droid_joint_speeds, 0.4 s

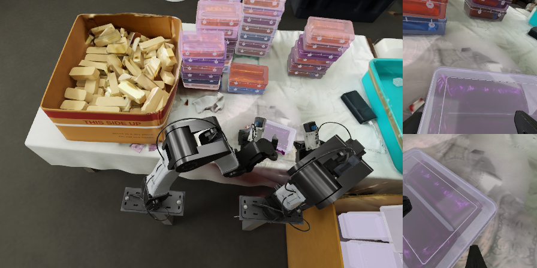R joints -52 82 27 -19 -49 -68, 238 -298 36, 71 33 -62, 40 -92 -3, 0. L joints -67 114 42 44 -37 -33, 266 -172 44, 83 -42 -38, -35 -91 24, 92. Camera -164 32 839, 46 2 -89, 7 -100 1

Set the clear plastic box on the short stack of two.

[0.40, -0.15, 0.42, -0.21, -0.02, 0.31, 1.00, 0.14, -0.39, 0.21, -0.59, -0.07, -0.05, 0.00]
